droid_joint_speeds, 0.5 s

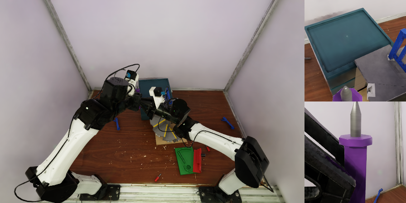R joints 44 92 66 33 -22 10, 321 100 364, 39 91 13, 92 -38 -14, 11. L joints -38 79 104 -54 -13 -9, 317 113 410, 80 -34 -49, -37 -93 3, 33. Camera -110 35 874, 64 1 -77, 2 -100 0

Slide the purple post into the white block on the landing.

[0.00, 0.00, 0.00, 0.00, 0.00, 0.00, 1.00, 0.01, 0.01, -0.03, 0.03, 0.01, 0.00, 0.67]
